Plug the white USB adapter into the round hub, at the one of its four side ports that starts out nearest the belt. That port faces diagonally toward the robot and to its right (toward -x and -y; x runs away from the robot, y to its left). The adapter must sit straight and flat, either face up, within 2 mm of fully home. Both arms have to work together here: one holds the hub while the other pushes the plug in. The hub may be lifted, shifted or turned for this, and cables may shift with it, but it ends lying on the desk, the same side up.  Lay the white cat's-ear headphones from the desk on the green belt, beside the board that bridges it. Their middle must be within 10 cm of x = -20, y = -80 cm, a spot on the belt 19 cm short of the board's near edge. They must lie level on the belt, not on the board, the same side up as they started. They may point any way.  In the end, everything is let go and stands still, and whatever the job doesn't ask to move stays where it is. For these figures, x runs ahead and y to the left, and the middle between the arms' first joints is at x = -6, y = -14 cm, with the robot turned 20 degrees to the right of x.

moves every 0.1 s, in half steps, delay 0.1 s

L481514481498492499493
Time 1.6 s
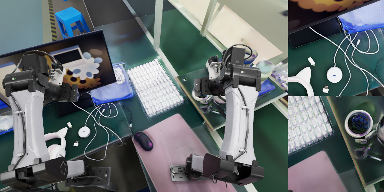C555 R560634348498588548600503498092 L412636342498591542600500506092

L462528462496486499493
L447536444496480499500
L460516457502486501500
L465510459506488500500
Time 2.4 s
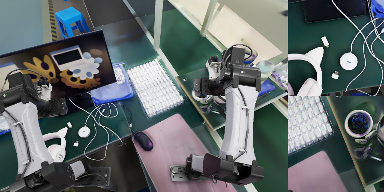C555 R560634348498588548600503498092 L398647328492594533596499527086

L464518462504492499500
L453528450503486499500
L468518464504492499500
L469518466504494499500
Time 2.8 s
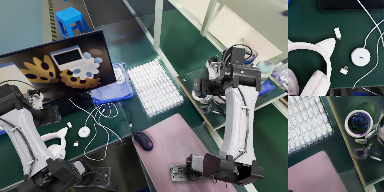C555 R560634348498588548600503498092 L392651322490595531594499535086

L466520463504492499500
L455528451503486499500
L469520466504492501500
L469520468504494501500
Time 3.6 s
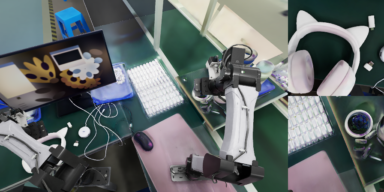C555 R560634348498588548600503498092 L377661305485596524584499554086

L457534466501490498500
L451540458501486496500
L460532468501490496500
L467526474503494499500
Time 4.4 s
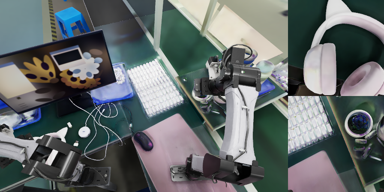C555 R560634348498588548600503498092 L365670294483597519576500565086

L486514487501498498500
L487514487501498498500
L489514488501496496500
L489514488
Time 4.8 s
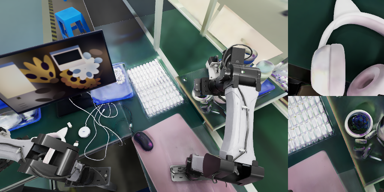C555 R560634348498588548600503498092 L363672291483597519574500567086

L490514486501496496500
L495512490
L497508495
L501508498
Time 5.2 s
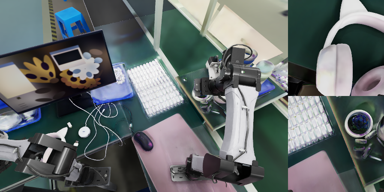C555 R560634348498588548600503498092 L361673290482597518572500569086

L503506499
L503506499
L503506499
L503506499
L504504501
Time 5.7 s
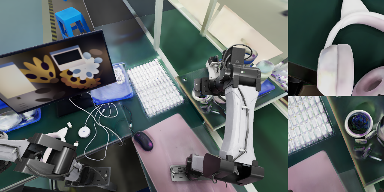C555 R560634348498588548600503498092 L361673289482597518572500569086

L503502503
L503500503
L503500503
hold
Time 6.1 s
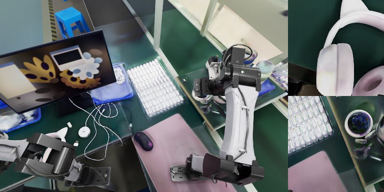C555 R560634348498588548600503498092 L361674289483597518573500569086

hold
hold
L496530499500504500500
L489558496498508499500
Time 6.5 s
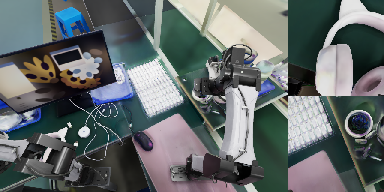C555 R560634348498588548600503498092 L361674290483597519573499569086

L484562497500508500500
L479558499501506504500
L476546502501504511500
L480542504501502511500
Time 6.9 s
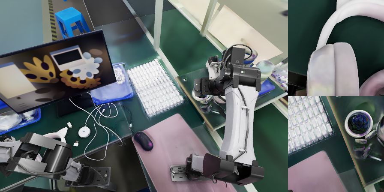C555 R560634348498588548600503498092 L362685289488598519575496567086

L480534504501502509500
L480520504501502509500
L482516504501502509500
L484514503499500508500
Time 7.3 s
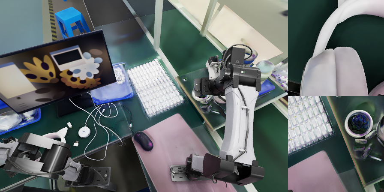C555 R560634348498588548600503498092 L361691289487597519575497566086

L489516502
L489516502
L489516502
L489518502
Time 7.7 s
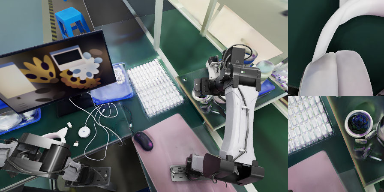C555 R560634348498588548600503498092 L360694289486597519575498566086

L491516501
L491510501
L493506502
L496504501
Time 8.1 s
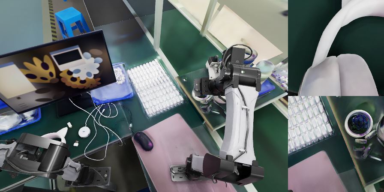C555 R560634348498588548600503498092 L360695289485597519575499566086

L497502501
hold
hold
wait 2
L498502499500500500460
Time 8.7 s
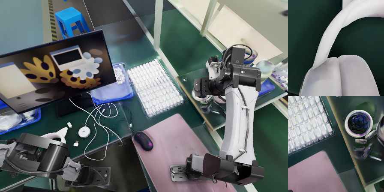C555 R560634348498588548600503498092 L359696289484597519575499566086

L498500499500500500460
L498500499500500500460
L498500499500500500460
L498500499500500500460
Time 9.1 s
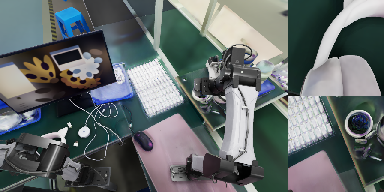C555 R560634348498588548600503498092 L359696289484597519575499566055

L500500500500500500460
L500500500500500500460
hold
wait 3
R500500500500500500468 L507472492
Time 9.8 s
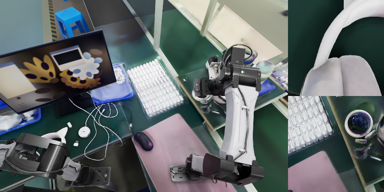C555 R560634348498588548600503498092 L359696289484597519575499566054

R500500500500500500468 L515444482
R500500500500500500483 L517436482
L532420498501510503490
L549412519501522504490
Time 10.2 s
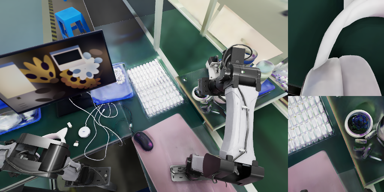C555 R560634348498588548600503498061 L361694287486597519575498566054

L553420524501524504490
L563428538501530503490
L569436545502532501490
L575436553502536501490
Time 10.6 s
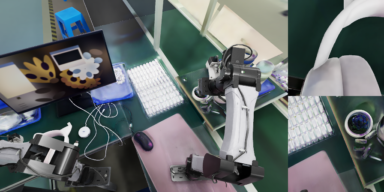C555 R560634348498588548600503498061 L367686291487597520582499558054

L579436554504536501490
L579438554503536503490
L579440552504534501490
L580446550504534501490
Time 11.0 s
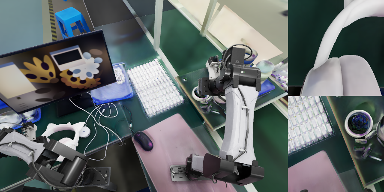C555 R560634348498588548600503498061 L378681301491597522592499539054

L581452549504530501490
L581456547504528501490
L582462545504526501490
L579466542502526501490
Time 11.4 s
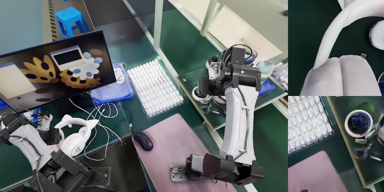C555 R560634348498588548600503498061 L390677311497597524598499518054

L577470541501524503490
L575472540503524503490
L575472540505522504490
L571470541505522504490
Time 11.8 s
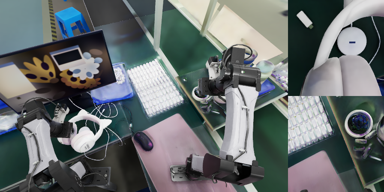C555 R560634348498588548600503498061 L404677319503597522600498497054

L545470528507510504490
L543470529508510503490
L549472536508512503490
L566472548508520503490
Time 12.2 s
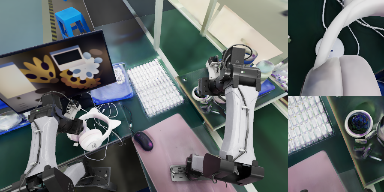C555 R560634348498588548600503498061 L413677323506598521599497487054

L547472541509514503490
R477516494501498504500 L544470545511510504490
R453532490502494507500 L549468548514510503490
R435540486505492510500 L567468557514516503490
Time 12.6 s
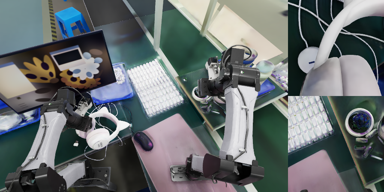C555 R559636347497589546600504499061 L424677327508598517596497472054

R449516495512496508500 L551470549515510501490
R453510501516500510500 L551468549515508501490
R448514503516500510500 L557468549515508501490
R435528499513496513500 L574466557515514501490
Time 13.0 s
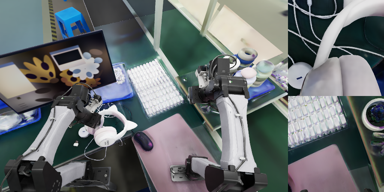C555 R550643344491589545600508504061 L434677332510598516593497462054

R451514502513498511500 L559468550515510499490
R454512505515502511500 L557468549515510499490
R447516507515500511500 L563466551516512497490
R434526501514498513500 L578466556516516497490
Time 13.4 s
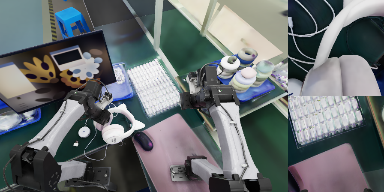C555 R541649342485588545599512509061 L444677336511598515588497453054

R450514504513500511500 L564466549516512497490
R451512507515502511500 L564466549516512497490
R448514510514502513500 L567466550514512496490
R438524502514500515500 L577466554514516496490
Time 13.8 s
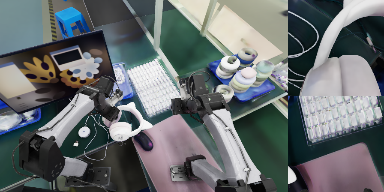C555 R531656339479587545598516513061 L455677341512598514583497445054

R451514507513502513500 L567468546515514494490
R456506510514504513500 L558468541515510494490
R463500515515504511500 L550466538513510494490
R465502511515504511500 L550466538513510494490
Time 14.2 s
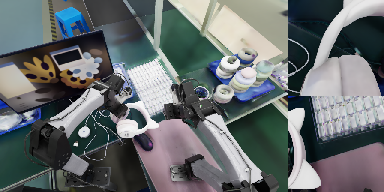C555 R524662337475586545597520517061 L465677346513598513578498438054

R469498511513504511500 L545466534512508496490
R473494510513504511500 L537468527512508496490
R477492511512504508500 L533468526512506496490
R480492510512504508500 L528468524510506495490
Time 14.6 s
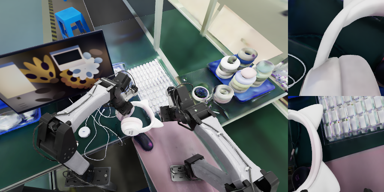C555 R519665337472584546596522518061 L470677349514598513575498434054

R482492511510504508500 L526468524510506495490
R482492511510502508500 L526468522510506495490
R482492511510502508500 L527468520510506495490
R484492509510502508500 L524468517510506495490
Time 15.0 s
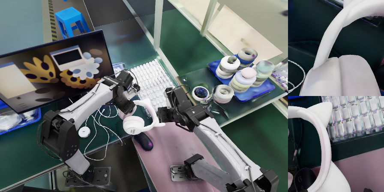C555 R517666337471584546596523518061 L473677350515598514574498433054

R489490509509504505500 L518470515510504495490
R492486510509504505500 L513470513510504495490
R494484511509504505500 L511470512510504495490
R496484511509502505500 L511470512510504495490
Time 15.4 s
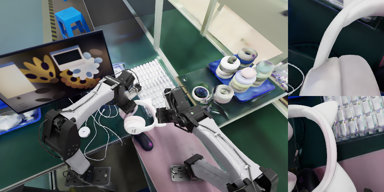C555 R516667336470583547595524518061 L474677351515598514573498432054

R496484511509502505500 L511470512510504495490
R497486509507502504500 L511470512508502494490
R498490506505502504500 L508476509508502496490
R499494504 L503484503
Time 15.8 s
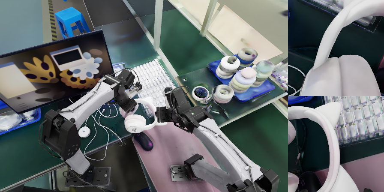C555 R515665337469581549595525518061 L475674352517597516573499431054

L501492498
L501494498
L498494499
L498494499
L498494499
L498494499
L498494499
L498496499
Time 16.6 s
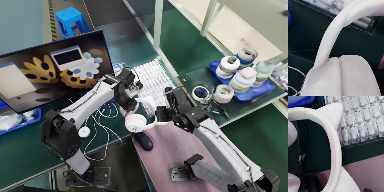C555 R515664338469581550595526518061 L476673352517597517572499431054

hold
hold
hold
hold
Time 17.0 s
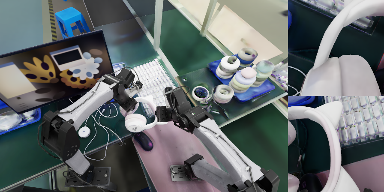C555 R515664338469581550595526518061 L476673352518597518572499431054

R490522518
R480544535
R475552542499498497500
R474552544
R475538542
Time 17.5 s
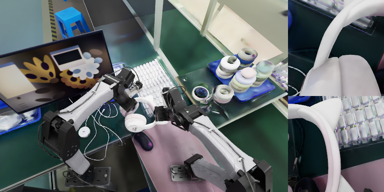C555 R513671341470582548595525518061 L476673352518597518572499431054

R476530538506496502500
R481526532506496502500
R483524526
R487522521
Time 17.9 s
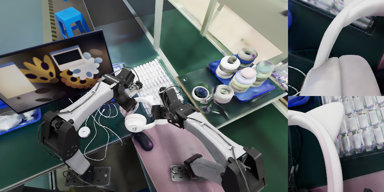C555 R511676346469581549595525518061 L476673352518597518572499431054

R487522519
R489522515
R489522513
R489524513
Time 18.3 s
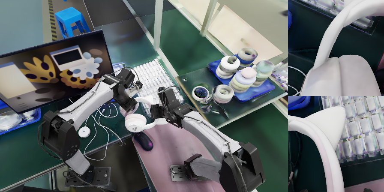C555 R509678348468580551595526518061 L476673352518597518572499431054

R490524511
R493520508
R494514504
R495510503
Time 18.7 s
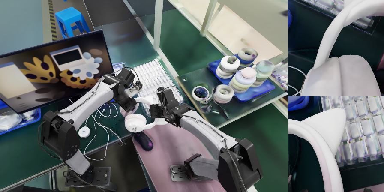C555 R509680350468580551595526518061 L476673352517597517572500431054

R496512501
R496512501
R496512499
R496512499
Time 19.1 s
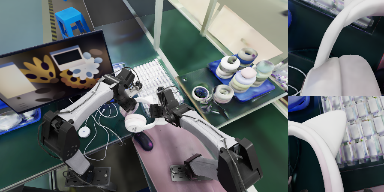C555 R509680350468580551595526518061 L476673352517597517572500431054

R499508497
R498504499
hold
hold
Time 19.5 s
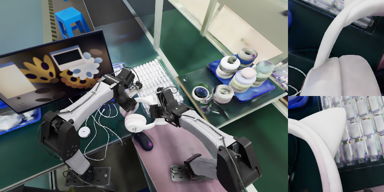C555 R509681350469581550595525519061 L476673352517597517572500431054

hold
hold
R500498500500502500460
R500500500500502500460
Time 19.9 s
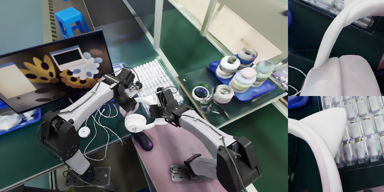C555 R509681350469581550595525519051 L476673352517597517572500431054

R500498500500502500460
R501500498498502499478
R501500498498502499483
R501500498498502499485
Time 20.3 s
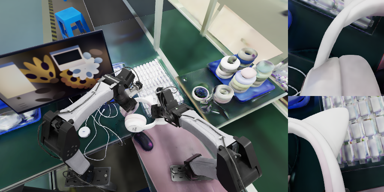C555 R508681350468580550595525520016 L476673352517597518572500431054

R501500498498502499486
R501500498498502499486
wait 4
L500500500498500499525
L500500500498500499525
L501500498498500499522
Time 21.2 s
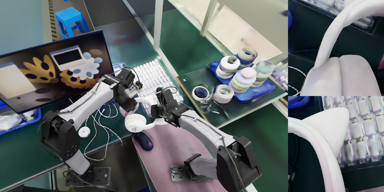C555 R508681350468581550595525520015 L476673352517597518572500431056

R496488507504500506490
R492480512508498507490
R492480512508498507490
R492480512508498507490
R492480512508498507490 L501470498
R490480511508498507490 L501440498
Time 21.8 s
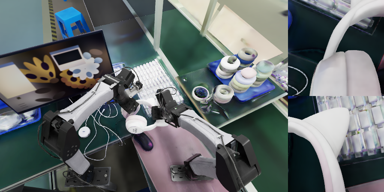C555 R510684349472584547596522517015 L476673352517597518572500431077

R490482509508496507490 L499416497
R491484508506498506490 L470436477492496504500
R494486504505498504490 L439470456484492509500
R526484505501506503490 L412512441479486512500
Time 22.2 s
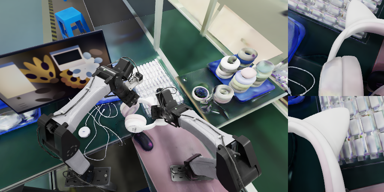C555 R508682350470582549595524519015 L477659354521595523572501431077

R558482505500514500490 L403522437482486511500
R585478506500522500490 L405532436484486509500
R567492495497516497490 L434528452487492508500
R566502485489514494490 L439530456487494508500
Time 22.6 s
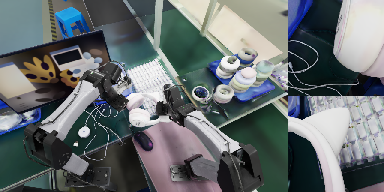C555 R517676354472577557596527511015 L463661347515597519578499438077

R570510480485514493490 L433534456489494509500
R586508478485518493490 L416540448487490508500
R570506481487516494490 L436528459492494506500
R563502481487514495490 L440526460492494506500
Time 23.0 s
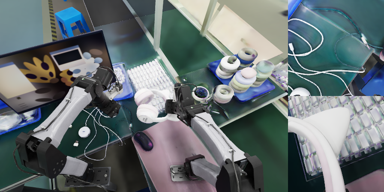C555 R528674354479577560596527500015 L453665341512598515582499443077

R568502481486514497490 L436530457492494506500
R580498483488518498490 L421540452489492507500
R563498483489514496490 L443530464492496506500
R556498479488512498490 L445528464492496506500
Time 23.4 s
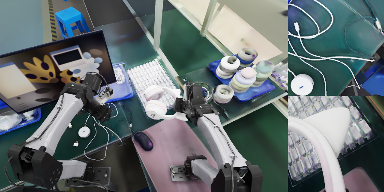C555 R541672355486578561596526488015 L443668336509599514586499448077

R560500474488512498490 L440534460490496505500
R577500471487518500490 L424542451487490506500
R558504473488514498490 L445532462490496505500
R550504471489512501490 L450532462490496505500
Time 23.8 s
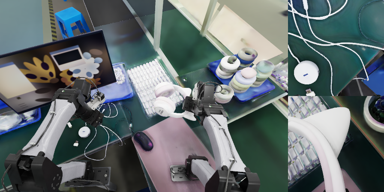C555 R552669354494578563594526477015 L433672331507599511589499454077

R553506467487512502490 L442538459488492504500
R570504462489518502490 L428546450485486506500
R553504469489514502490 L448536461490492505500
R546506465489512502490 L449536464490494505500
